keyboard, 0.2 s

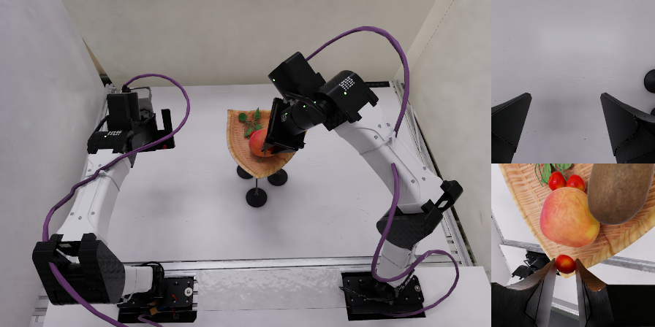R 42 578 378, -36 87 35, 91 41 -9, 23. L -270 677 469, -2 70 71, 100 -4 6, 87. Camera 888, -2 87 50, 100 2 0

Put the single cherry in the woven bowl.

R> s1 x23
